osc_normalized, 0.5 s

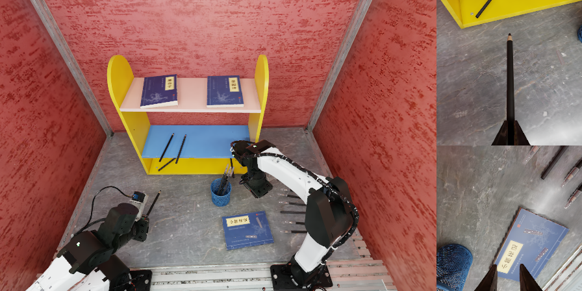R 257 -179 138, -1 -14 -99, -85 -52 8, 23. L 173 230 140, 65 -17 -74, -26 -96 -2, 7. Camera -125 -22 855, 66 -2 -75, -3 -100 0

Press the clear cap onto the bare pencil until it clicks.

[-0.101, 0.362, -0.029, 0.029, 0.010, 0.250, 0.51, 0.000, -0.003, -0.003, 0.006, 0.009, -0.001, 1.00]
